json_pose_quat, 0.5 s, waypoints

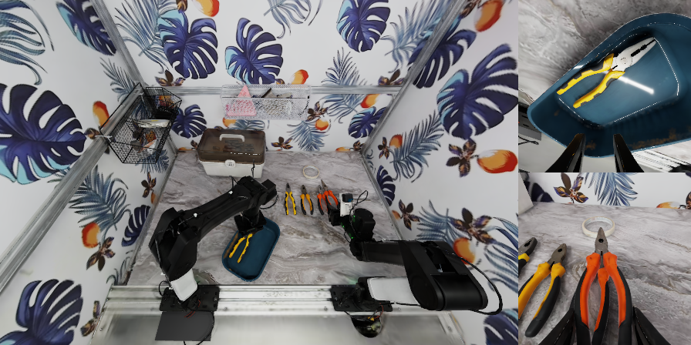R 341 -280 68, 91 13 -40, 14 -99 0, 51. L 198 98 115, -18 8 -98, 37 -92 -14, 25. Camera -53 60 802, 62 0 -78, 0 -100 0
{"right": {"position": [0.341, -0.280, 0.068], "rotation": [0.040, -0.835, -0.059, -0.546], "gripper": 0.051}, "left": {"position": [0.198, 0.098, 0.115], "rotation": [0.057, -0.976, -0.192, 0.081], "gripper": 0.025}}

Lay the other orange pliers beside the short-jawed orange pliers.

{"right": {"position": [0.348, -0.338, 0.022], "rotation": [0.001, -0.833, -0.006, -0.554], "gripper": 0.010}, "left": {"position": [0.180, 0.100, 0.096], "rotation": [0.061, -0.993, 0.103, 0.012]}}
